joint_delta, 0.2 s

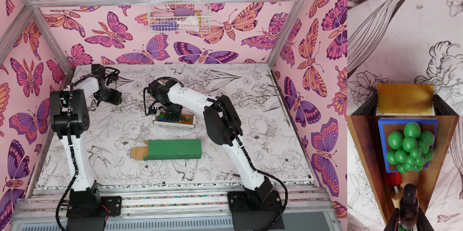R joints 43 138 118 -71 17 -38, 376 -25 42, 18 -22 -96, 97 -14 21, 21. L joints 1 130 97 -36 7 20, 511 293 14, 35 -12 -93, -34 -94 -1, 71. Camera -156 9 877, 54 -2 -84, -4 -100 0

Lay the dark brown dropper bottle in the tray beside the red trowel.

R496500493515500501494 L500500500500500500493
